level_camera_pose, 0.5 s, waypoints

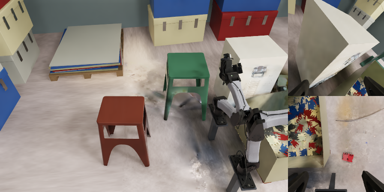R 784 875 585, 46 89 4, 5 2 -100, 92. L 571 886 1207, 61 26 75, 74 -52 -42, 92. Camera 1469, -3 68 73, 100 4 0
R696719396546589504505502400092 L643722552561526575574448458092

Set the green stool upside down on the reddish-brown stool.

L608724561520497598562423486092
